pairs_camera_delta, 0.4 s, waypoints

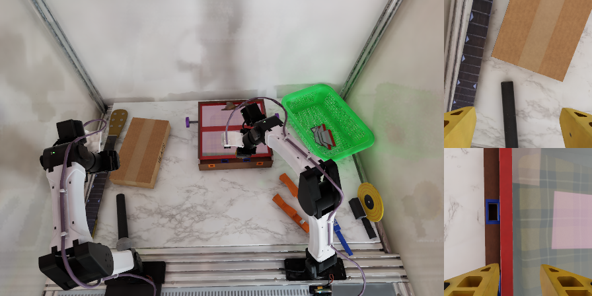R 62 2 1005, -39 30 87, -5 -95 30, 31. L -384 53 837, -7 14 99, 98 -17 9, 60. Camera 986, -1 -52 -85

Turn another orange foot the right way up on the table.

R: position x=+23 y=+16 z=-5 rotation rx=-1.8 ry=+2.8 rz=+6.6 grip=-1 | L: position x=+35 y=+5 z=+19 rotation rx=+1.6 ry=+6.6 rz=-3.6 grip=+1
